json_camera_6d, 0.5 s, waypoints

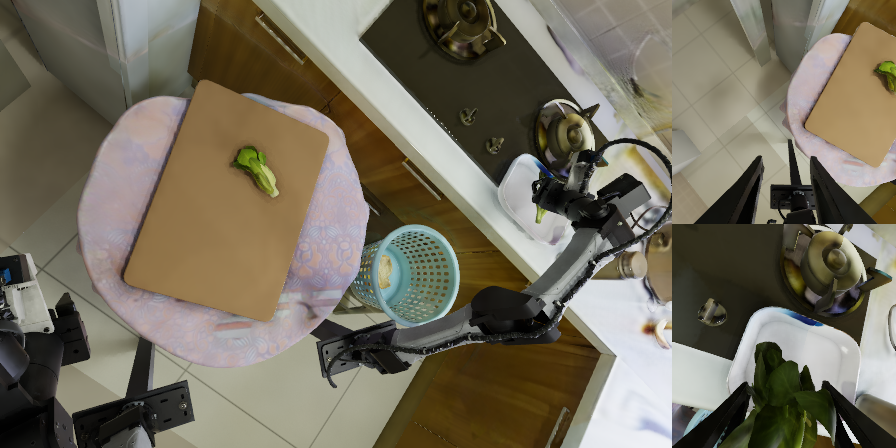R 498 -80 1005, 0 -37 93, 94 31 12, 69. L -373 105 552, -41 -40 82, 91 -17 37, 46. Camera 969, 38 -5 -92
{"right": {"position": [0.498, -0.080, 1.005], "rotation": [0.328, -0.877, -0.350, 0.945, 0.306, 0.119], "gripper": 0.069}, "left": {"position": [-0.373, 0.105, 0.552], "rotation": [0.011, -0.899, -0.439, 0.913, -0.170, 0.372], "gripper": 0.046}}

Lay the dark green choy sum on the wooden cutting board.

{"right": {"position": [0.502, -0.083, 1.005], "rotation": [0.326, -0.873, -0.363, 0.945, 0.308, 0.107], "gripper": 0.067}, "left": {"position": [-0.373, 0.105, 0.552], "rotation": [0.010, -0.899, -0.438, 0.912, -0.171, 0.372], "gripper": 0.046}}
